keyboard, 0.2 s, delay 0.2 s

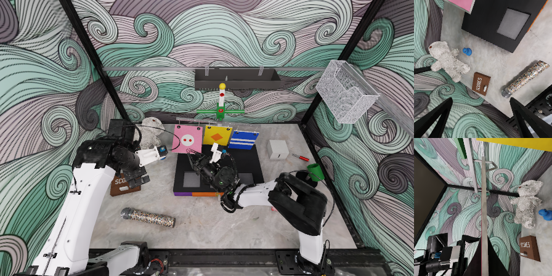R -69 547 396, -68 -26 68, -12 96 25, 5. L -239 534 321, -2 91 41, 40 38 -83, 96. Camera 792, 0 76 65, 100 0 0

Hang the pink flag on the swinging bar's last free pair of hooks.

R> a1 f5 w2 x5
